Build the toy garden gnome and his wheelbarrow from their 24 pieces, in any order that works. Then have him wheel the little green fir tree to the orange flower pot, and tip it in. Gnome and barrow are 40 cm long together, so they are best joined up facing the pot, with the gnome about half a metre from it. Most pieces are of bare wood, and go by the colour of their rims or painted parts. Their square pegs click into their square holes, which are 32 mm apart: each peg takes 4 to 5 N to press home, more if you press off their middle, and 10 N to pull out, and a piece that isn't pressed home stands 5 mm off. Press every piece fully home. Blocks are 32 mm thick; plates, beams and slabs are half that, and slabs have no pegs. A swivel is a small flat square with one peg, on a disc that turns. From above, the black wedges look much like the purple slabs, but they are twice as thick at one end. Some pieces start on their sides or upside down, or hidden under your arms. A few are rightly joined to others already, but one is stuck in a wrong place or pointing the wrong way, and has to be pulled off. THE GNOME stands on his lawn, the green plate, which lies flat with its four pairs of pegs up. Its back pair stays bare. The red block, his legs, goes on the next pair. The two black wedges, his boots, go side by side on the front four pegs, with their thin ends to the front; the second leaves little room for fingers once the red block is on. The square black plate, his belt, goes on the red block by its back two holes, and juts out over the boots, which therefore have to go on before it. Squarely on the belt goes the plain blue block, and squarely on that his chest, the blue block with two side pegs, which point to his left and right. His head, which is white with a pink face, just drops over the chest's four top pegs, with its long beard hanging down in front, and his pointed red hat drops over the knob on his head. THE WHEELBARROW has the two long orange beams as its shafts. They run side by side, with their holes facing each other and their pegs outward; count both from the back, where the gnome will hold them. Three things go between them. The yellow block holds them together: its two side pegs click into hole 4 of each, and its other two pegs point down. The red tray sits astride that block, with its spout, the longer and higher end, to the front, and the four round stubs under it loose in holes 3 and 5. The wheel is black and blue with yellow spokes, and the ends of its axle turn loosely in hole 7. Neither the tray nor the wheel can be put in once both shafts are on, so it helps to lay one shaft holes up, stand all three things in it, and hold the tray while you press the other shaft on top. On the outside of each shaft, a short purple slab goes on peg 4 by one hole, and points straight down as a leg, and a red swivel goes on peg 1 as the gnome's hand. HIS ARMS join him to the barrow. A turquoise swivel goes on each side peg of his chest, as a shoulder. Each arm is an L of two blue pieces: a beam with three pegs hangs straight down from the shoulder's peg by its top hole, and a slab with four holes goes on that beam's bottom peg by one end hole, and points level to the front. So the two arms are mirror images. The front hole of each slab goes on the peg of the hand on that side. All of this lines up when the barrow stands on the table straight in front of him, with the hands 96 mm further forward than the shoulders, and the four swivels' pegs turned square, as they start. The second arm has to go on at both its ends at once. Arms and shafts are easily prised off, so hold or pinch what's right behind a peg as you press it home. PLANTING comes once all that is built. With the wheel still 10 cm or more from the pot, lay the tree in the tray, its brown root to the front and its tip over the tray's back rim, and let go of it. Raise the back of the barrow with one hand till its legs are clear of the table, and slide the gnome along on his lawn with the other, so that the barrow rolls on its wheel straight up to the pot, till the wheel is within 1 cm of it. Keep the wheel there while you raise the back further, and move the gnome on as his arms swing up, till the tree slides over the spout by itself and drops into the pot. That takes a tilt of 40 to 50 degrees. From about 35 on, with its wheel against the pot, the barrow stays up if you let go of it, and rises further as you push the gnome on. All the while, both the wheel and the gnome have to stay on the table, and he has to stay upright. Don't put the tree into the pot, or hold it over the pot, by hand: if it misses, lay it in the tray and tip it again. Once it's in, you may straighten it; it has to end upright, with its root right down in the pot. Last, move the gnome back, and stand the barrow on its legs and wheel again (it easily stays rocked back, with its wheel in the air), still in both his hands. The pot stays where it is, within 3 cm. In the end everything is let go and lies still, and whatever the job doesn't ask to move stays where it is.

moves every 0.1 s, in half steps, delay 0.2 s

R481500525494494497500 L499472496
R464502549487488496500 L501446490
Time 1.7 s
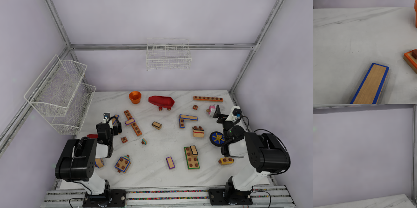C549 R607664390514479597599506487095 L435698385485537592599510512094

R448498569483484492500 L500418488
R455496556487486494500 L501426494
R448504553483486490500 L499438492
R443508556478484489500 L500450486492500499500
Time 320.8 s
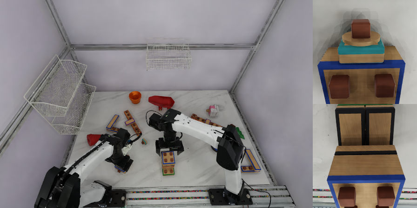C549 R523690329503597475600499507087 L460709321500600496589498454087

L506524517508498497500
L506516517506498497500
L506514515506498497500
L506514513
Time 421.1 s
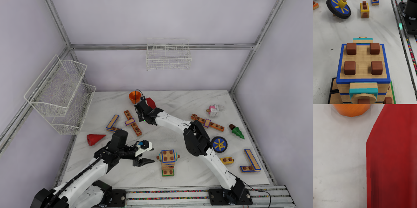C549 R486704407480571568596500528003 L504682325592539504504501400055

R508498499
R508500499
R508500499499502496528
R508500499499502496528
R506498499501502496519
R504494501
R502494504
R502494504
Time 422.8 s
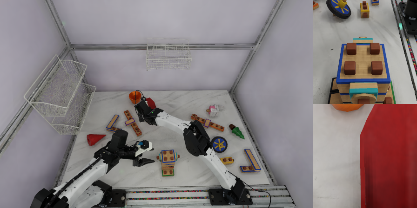C549 R488706406482572567596499527030 L504682325592539504504501400055

R507402477505500507500
R505406479507498507500
R519408493505502507500 L500498512493494505500
R537426503502504504500 L499494522487486508500
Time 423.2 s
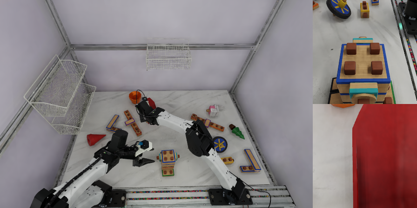C549 R490701404483573566597499526030 L504682325592539504504501400055

R554440511498506500500 L500492532481480512500
R566440514498506500500 L497498537478476515500
R575432521498508502500 L495506537472472516500
R571434517499508504500 L492512533472472516500
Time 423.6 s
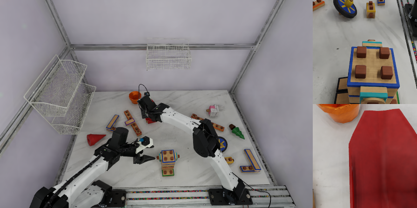C549 R494690403482572567597501524030 L504680328591542507509498400055

R564432512499506504500 L490514534472472516500
R563436506499504504500 L488512536472470518500
R561444502497504504500 L488512536474470515500
R565444502497504504500 L488512534474470515500
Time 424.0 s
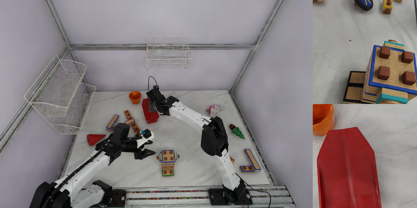C549 R507681407486572568598503517030 L504680334586549513522487403055

R569442501499506504500 L486516534474468515500
R564444498499504504500 L486516534476470515500
R566444496499504504500 L484516534476468515500
R568442493499504504500 L484516534476468517500
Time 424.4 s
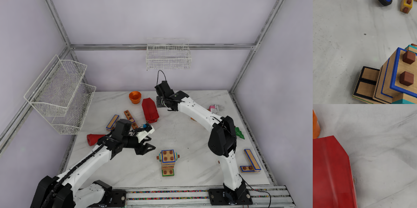C549 R518673408488573567599505512030 L502681340581556519536479409055

R565446492497504504500 L484514532478468515500
R541462493 L481516539476464517500
R517478494 L477520541474458517500
R499492494 L474522546474454519500
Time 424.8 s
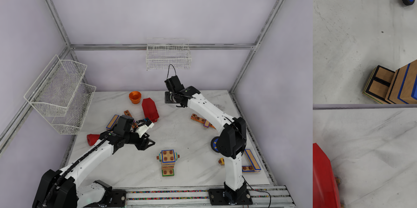C549 R529665408490573567599508507030 L501681346573563524551473418055

R494494497 L472524546475452521500
R494492499 L468526547475450521500
R494492499 L468526547475448521500
R494490499 L463528543477448521500
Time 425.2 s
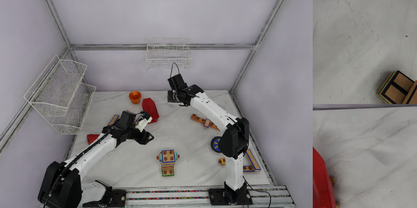C549 R532664408490574566600508506030 L497683354560573532570469436055

R494490499 L463528541478446521500
R494490499 L461528541480446521500
R494490501 L461528541482446520500
R494490501 L459528540485446522500
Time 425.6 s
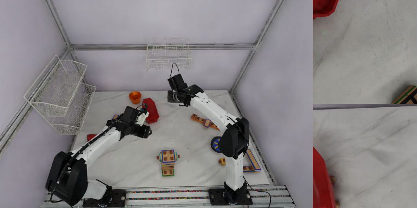C549 R532664408490575566600508506030 L494686361547580536584470456055

R494490501 L456530538487444522500
R494490501 L454530536489444522500
R494490501 L452530536491442523500
R496490501 L452528536493442523500
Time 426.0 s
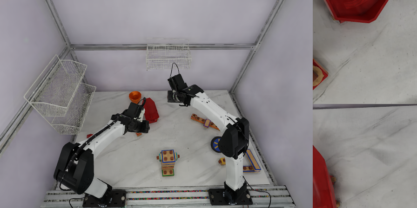C549 R532665407490575566599508506030 L489689368531586540595475480055

R496490501 L452528536495442523500
R496490501 L450528535499444524500
R496490501 L448528533499444524500
R496490501 L448528531503444526500
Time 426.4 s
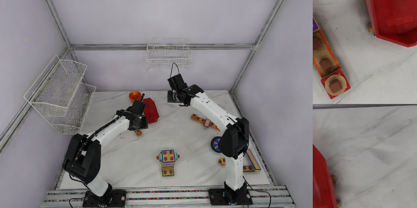C549 R532665407490575566599508506030 L484693375513590543598483506055

R496490501 L448528533506442528500
R496490502 L458520520505458522500
R498490502 L459522513505466520500
R498490502 L463520509504472518500
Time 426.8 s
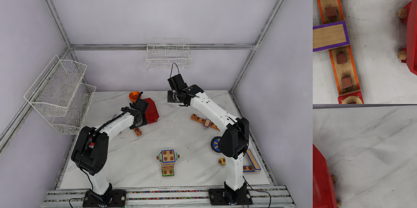C549 R532665407490575566599508506030 L479697381494589544595492530055

R498490502 L463524513504474518500
R498490502 L469522512502478516500
R498490502 L475520509504484512500
R498490502 L481516509503488510500
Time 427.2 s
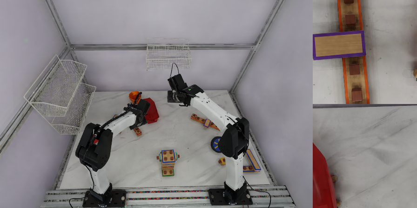C549 R531665407489575566599508507030 L476700383484588544591496541055

R498492502 L481516509503490510500
R498494502 L481524507501490510500
R498496502 L478526505502492512500
R498496502 L478522505501492510500
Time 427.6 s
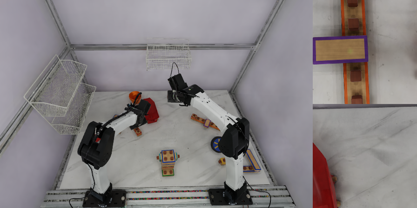C549 R531664407489574566599508507030 L475702385482588545590496544055

R498498502 L478518501499492510500
L477518497499494510500
L479516495497494510500
L481516492497494510500
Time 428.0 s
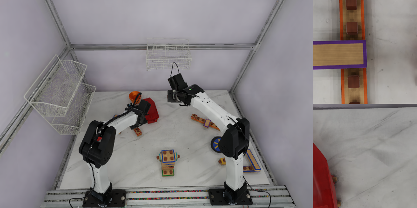C549 R531664407489574566599508507030 L475703386481587545589496545055

L481516492497494510500
L479516493497494510500
L479516493497494510500
L481516492497494510500
L481516492497494510500
L479516493497494510500
L481516492497496510500
L481516492497496510500
L481516490498496512500
L479516491496496513500
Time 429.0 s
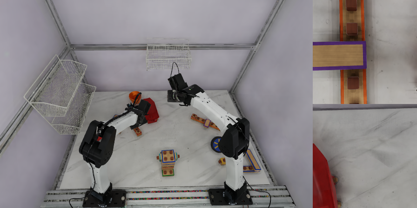C549 R531663408489574566599508507030 L475703387481587546589495546055

L479516491495496511500
L481516490495496511500
L481516490495496511500
L481516490495496511500
L481516490495496511500
L481516490495496511500
L483516490495496511500
L485512490497496508500
L489508491497498506500
L493506491
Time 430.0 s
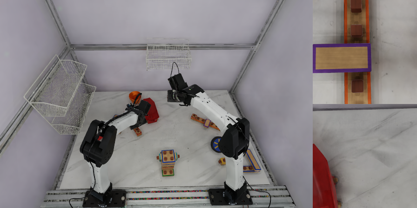C549 R531663408489574566599508507030 L474704387478586545588498547055

L495504493
L495506493
L495506493
L490524503
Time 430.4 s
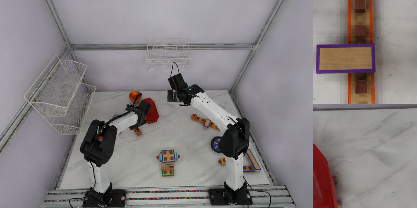C549 R531663408489574566599508507030 L473704386477586545588499547055

L485540512498498502500
L482548518
L486546516
L494534515
L500526514
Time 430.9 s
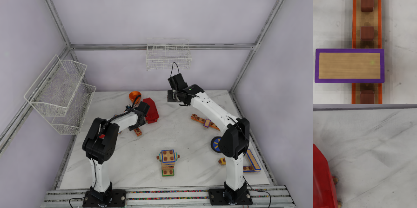C549 R531663408489574566599508507030 L470710388475587543587501549055

L502522514
L501516508
L499516506
L499516504
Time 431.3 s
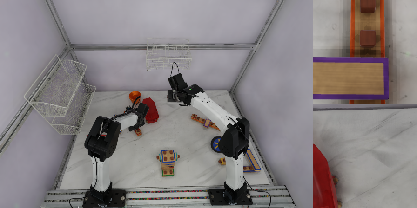C549 R531663408489574566599508507030 L470714389475586543587501549055

L499520506
L499524504
L498518502
L500512500
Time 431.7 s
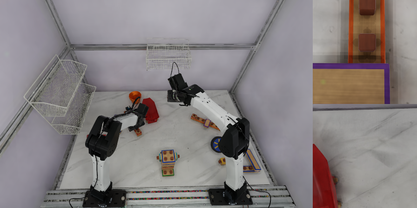C549 R531663408489574566599508507030 L469716390475586544587500549055

L502506500
L502504500
L502506500
L502506498
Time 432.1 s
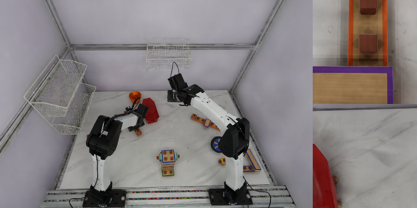C549 R531663408489574566599508507030 L469717391475586544587500549055

L502504500
L502504498
L502504498
L502504498
L502504498
L502504498
L502504498
L502504500
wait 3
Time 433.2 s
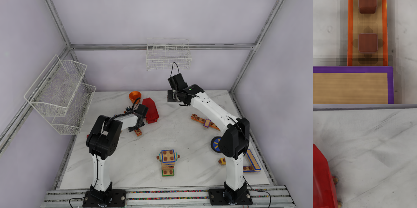C549 R531663408489574566599508507030 L469717391475586544588501548055

hold
L502502498
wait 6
L500498500500500498460
L500498500500500498460
L500498500500500500464
L500498498500500500470
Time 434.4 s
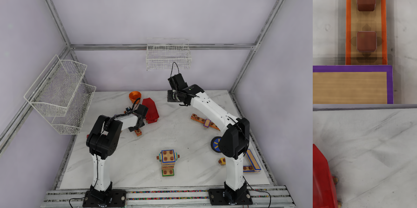C549 R531663408489574566599508507030 L469718391476586544588500548034

L500498498500500500470
L500498498500498500470
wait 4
R486496488500504514526 L500484500
R473492475500508530526 L500472500
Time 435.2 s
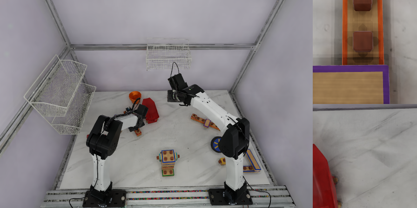C549 R531663408489574566599508507030 L469718391476586544588500548031

R466492470501510538514 L502442502502500498490
R468488468499510540500 L504412503
R469486476501512540500 L505386505505498495490
R473490479499512538500 L511368509511498491490
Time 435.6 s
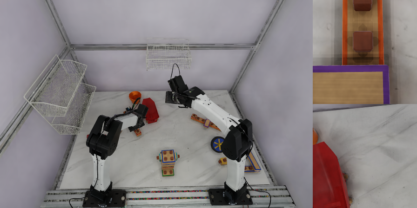C549 R528663404483573566598518505055 L469717390475587542588502548031

R475494477497512539500 L515364508514496486490
R475494475497510539500 L516372498512496486490
R482496482498508531500 L514408496509498489490
R481494480496508531500 L515410494510496485490
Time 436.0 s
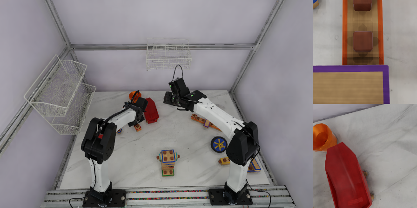C549 R525661400474569567594535500056 L470702391478587544587498549031

R479494478496508533500 L519404493514494480490
R480498472494508535500 L526384495517494474490
R478496467493508537500 L530366498522492467490
R478492467493508539500 L534364496523492463490
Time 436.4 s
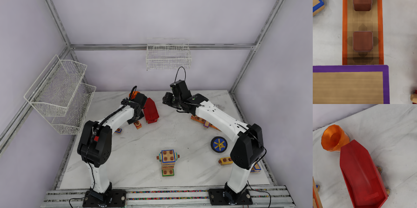C549 R522661397467566568588548496056 L471693389482588544586492551031

R478492469493508539500 L533378492522492465490
R479494464491508541500 L535386487519492461490
R479494462489508544500 L536386485521492459490
R482496468491506537500 L535398487519494463490
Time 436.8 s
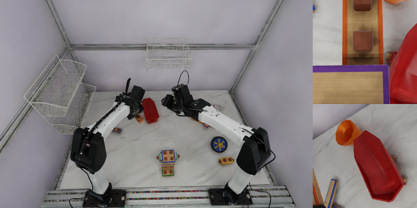C549 R520660392459562567578562491056 L475677389493586551581475553031

R479494464489504540500 L538390485521494459490
R479494458488504544500 L542384482522494453490
R483498464488504536500 L537402487521496461490
R485496460487502538500 L540398483523498457490
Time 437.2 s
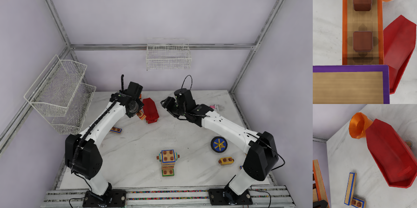C549 R518659386450557565566574486056 L479667387504583555573460555031

R482494456486502544500 L544394480522498453490
R487500443482502549500 L551390475525500444490
R484498438478502551500 L555388471527500440490
R484494436478500551500 L556396465524502438490
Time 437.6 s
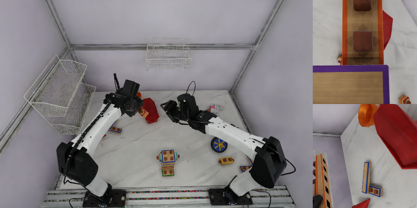C549 R516659379442551563551583479056 L482657383517579559562445556031

R486492437477498553500 L556406465522504439490
R490496435474496552500 L554416463522506439490
R491498433474496552500 L553420459522508437490
R487500443476494545500 L553426455522510437490
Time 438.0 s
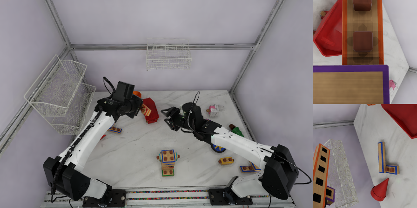C549 R515659369431543558531590470056 L487648377534568565545428553031

R482502456479494539500 L554428453524514434490
R466506486485496528500 L554440447524516434490
R452514504490498519500 L551450445524518434490
R461516509494498513500 L547466444524520438490
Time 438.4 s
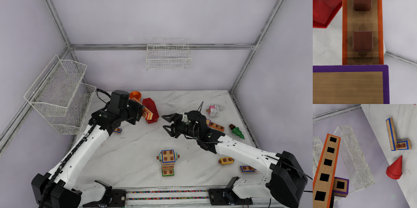C549 R513660360422534553513591460056 L492647369550556566525418551031

R475518511495500507500 L544474448525520440490
R491500509499500506500 L538458467526518454490
R493494507 L533456478525516462490
R495500505 L530454486528514468490
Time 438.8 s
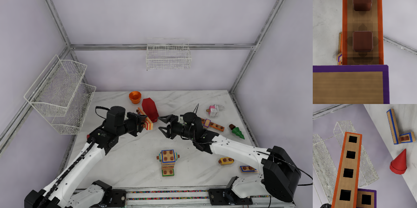C549 R509662360420532551509590457056 L495655359564543563508414551031

R495500505 L524468483527512472490
R495502505 L520462485523512477490
R495502505 L519454490524510481490
R495502505 L517450492526510481490
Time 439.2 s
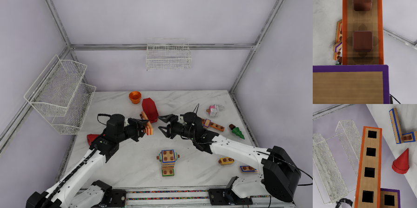C549 R509661361420531551508590457056 L497660357570536562501413550031

R495502505 L513458490524508483490
R495502505 L513464490520508485490
R495504505 L513460492520508485490
R497504504 L513458492523508487490
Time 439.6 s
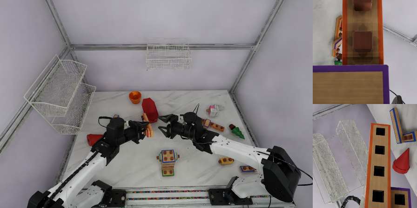C549 R509661361420531551508590457056 L498662356572532561498412548031

R497504504 L513460492521508487490
R497504504 L511460493521506487490
R497506504 L511454495521506487490
R497506504 L511450495521506487490
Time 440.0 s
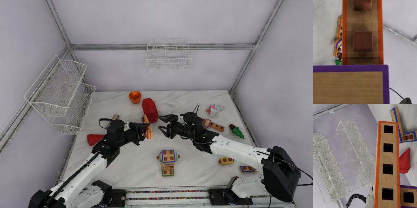C549 R508661361420531551507590458056 L498664355573531561497412548031

R497506504 L512446496521506489490
R497506504 L511446495521506489490
R497506504 L511448495519506490490
R497504504 L511448495519506490490
